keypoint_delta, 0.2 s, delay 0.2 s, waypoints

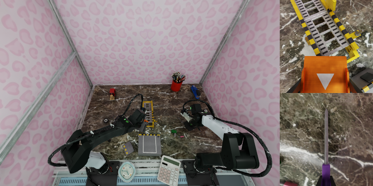R 347 831 379, -4 98 22, 90 -6 43, 11. L -1 770 373, 33 83 45, 88 -9 -48, 65. Camera 876, -1 76 65, 100 2 0

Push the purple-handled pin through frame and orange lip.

R511517519487497497462500495 L552487484452500557456496495
